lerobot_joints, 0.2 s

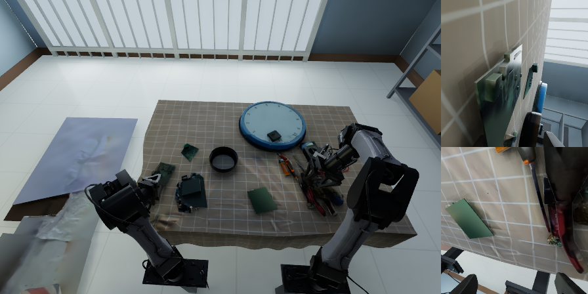R joints -17 111 91 -85 -21 -13, 310 -259 121, -13 43 -89, -15 -90 -41, 72. L joints 44 108 25 46 54 -62, 328 364 36, 89 -25 -37, 37 -6 93, 48. Camera -108 71 824, 63 4 -78, 5 -100 -1
{"right_j1.pos": -17.3, "right_j2.pos": 110.7, "right_j3.pos": 90.9, "right_j4.pos": -84.9, "right_j5.pos": -20.9, "right_j6.pos": -13.1, "right_grip.pos": 78, "left_j1.pos": 44.2, "left_j2.pos": 107.8, "left_j3.pos": 25.4, "left_j4.pos": 46.1, "left_j5.pos": 53.6, "left_j6.pos": -61.6, "left_grip.pos": 52}

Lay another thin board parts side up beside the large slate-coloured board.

{"right_j1.pos": -3.8, "right_j2.pos": 101.2, "right_j3.pos": 80.4, "right_j4.pos": -75.3, "right_j5.pos": -1.8, "right_j6.pos": -17.6, "right_grip.pos": 77, "left_j1.pos": 41.7, "left_j2.pos": 100.8, "left_j3.pos": 29.7, "left_j4.pos": 25.3, "left_j5.pos": 46.8, "left_j6.pos": -56.9, "left_grip.pos": 68}
